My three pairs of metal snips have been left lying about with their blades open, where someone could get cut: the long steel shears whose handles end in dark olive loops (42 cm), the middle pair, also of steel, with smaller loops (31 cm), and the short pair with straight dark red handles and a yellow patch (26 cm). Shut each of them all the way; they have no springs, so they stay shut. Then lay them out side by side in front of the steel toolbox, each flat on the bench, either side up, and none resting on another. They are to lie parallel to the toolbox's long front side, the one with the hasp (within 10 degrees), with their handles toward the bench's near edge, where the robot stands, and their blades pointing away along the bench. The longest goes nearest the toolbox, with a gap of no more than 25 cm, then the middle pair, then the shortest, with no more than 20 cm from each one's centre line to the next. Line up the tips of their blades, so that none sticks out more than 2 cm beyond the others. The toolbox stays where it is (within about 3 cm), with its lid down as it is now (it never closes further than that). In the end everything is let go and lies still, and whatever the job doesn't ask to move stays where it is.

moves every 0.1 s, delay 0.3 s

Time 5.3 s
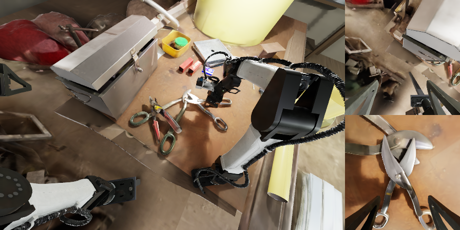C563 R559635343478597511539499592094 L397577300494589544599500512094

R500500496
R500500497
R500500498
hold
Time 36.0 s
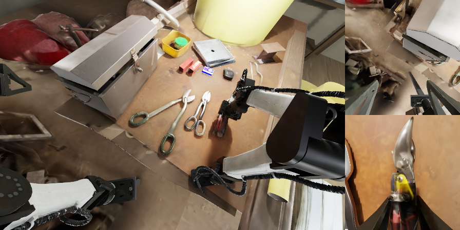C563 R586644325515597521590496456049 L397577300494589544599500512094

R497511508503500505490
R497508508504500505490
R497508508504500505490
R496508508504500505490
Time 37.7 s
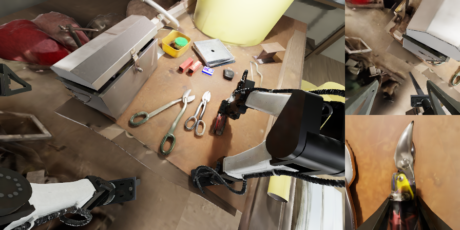C563 R586646328513596527590500456049 L397577300494589544599500512094

R496502497498500502514
R496496497498500502507
R497493497498500502514
R498487497498500501505
R498478497498500501517
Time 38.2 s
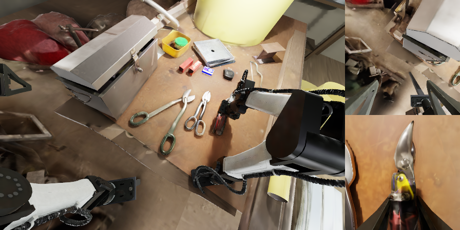C563 R586646328512596526590500457054 L397577300494589544599500512094

R499469497498500501514
R486454501497503501525
R472443503497505500519
R461451503496508500510
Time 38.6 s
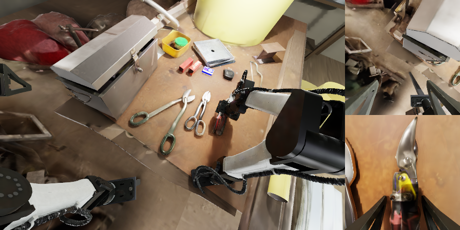C563 R585646328511596526590501457072 L397577300494589544599500512094

R456466499495509500500
R461482492492512500500
R465489491491514499500
R466492496492514498500
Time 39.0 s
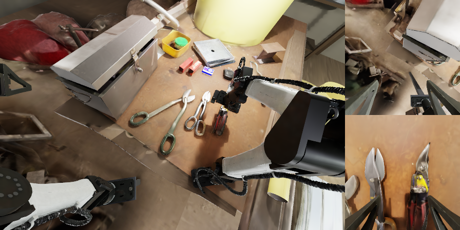C563 R576635335508596528590505458093 L397577300494589544599500512094

R467496498492514497500
R467497499492514497500
R468496499493514497500
R468494500493514496500
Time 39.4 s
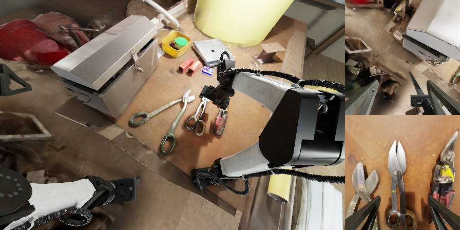C563 R561633337507597524588506452093 L397577300494589544599500512094

R469494499493514496500
R472494499493513496500
R477495496494512495500
R485494494494511495500
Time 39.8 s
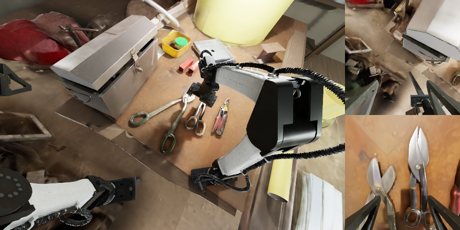C563 R546635341506598519584506446093 L397577300494589544599500512094

R490493493494510494500
R494492493494508494500
R496492492495507494500
R499493491495506494500
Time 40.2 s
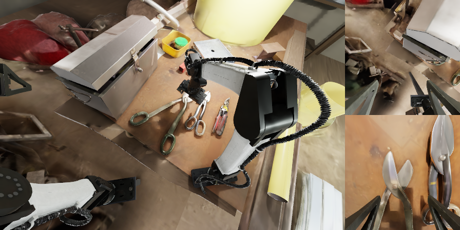C563 R535636344505599516580506440093 L397577300494589544599500512094

R501493491495505493500
R503492491495505493500
R503492491496504493500
R502492491496503493500
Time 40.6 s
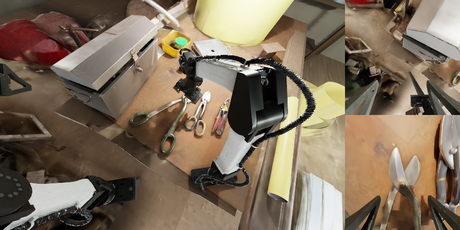C563 R531637345505599515577506437093 L397577300494589544599500512094

R502492492496503493500
R504492492496503493500
R507492491496503493500
R509491490496502493500
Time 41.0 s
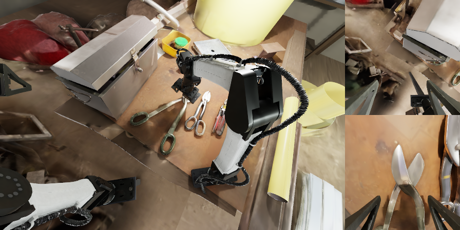C563 R528637345505599514576505435093 L397577300494589544599500512094

R510491490496502493500
R510491490496502493500
R509493490496502494500
R508496489496501495500
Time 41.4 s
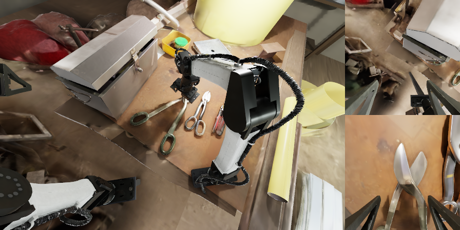C563 R527637345505599514576505435093 L397577300494589544599500512094

R506499490496500496500
R504499492497500498500
R502499496
R500499498
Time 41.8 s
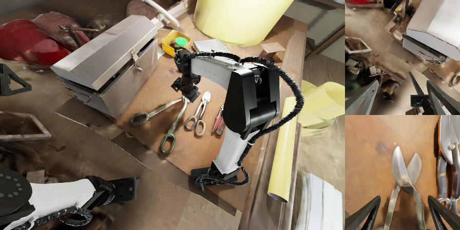C563 R529635344510599512575501434093 L397577300494589544599500512094

hold
hold
hold
hold
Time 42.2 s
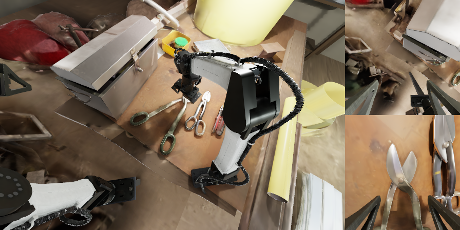C563 R529635343512599510575498434093 L397577300494589544599500512094

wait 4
R495499498500501500500
R490498495
R491504495
R495510496
R500516498
R502522499
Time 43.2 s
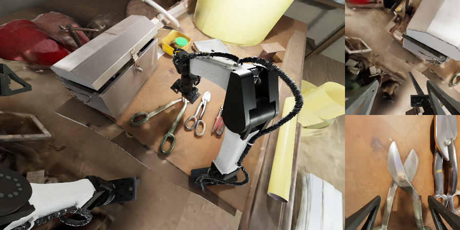C563 R528635342511599510575498434093 L397577300494589544599500512094

R502526500
R501527502
R501529502
R501530502
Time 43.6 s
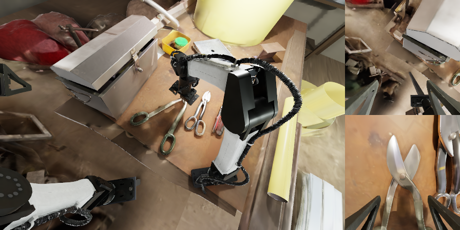C563 R527637341511599510575498433093 L397577300494589544599500512094

R502530501
R502528500
R502525500
R502523500
